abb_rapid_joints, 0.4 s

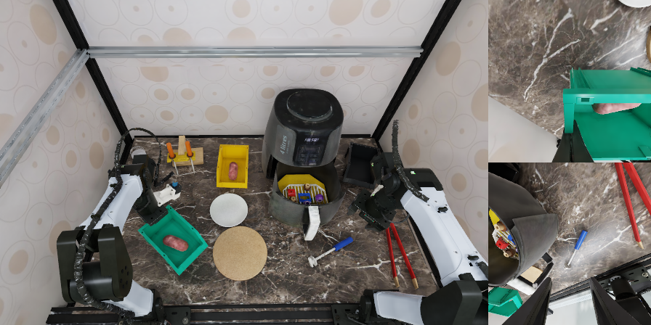R joints 1 73 69 -78 -6 41, 229 -286 186, 14 11 -98, -65 -74 -18, 54. L joints 3 88 67 -67 -1 46, 267 327 119, 2 2 -100, -67 -74 -3, 2. Camera -121 58 884, 63 -2 -78, -2 -100 1
T_ROB_R: MoveAbsJ [0.6,73.3,69.3,-77.6,-6.4,41.5], vmax, fine, tool0;
T_ROB_R: g_MoveTo 54.3;
T_ROB_L: MoveAbsJ [3.4,88.2,66.8,-67.2,-1.2,46.4], vmax, fine, tool0;
T_ROB_L: g_MoveTo 1.9;

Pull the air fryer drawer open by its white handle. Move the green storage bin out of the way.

T_ROB_R: MoveAbsJ [-9.5,90.1,59.1,-68.3,-18.0,48.6], vmax, fine, tool0;
T_ROB_R: g_MoveTo 45.0;
T_ROB_L: MoveAbsJ [21.9,96.2,75.1,-66.1,-0.6,81.3], vmax, fine, tool0;
T_ROB_L: g_MoveTo 0.0;
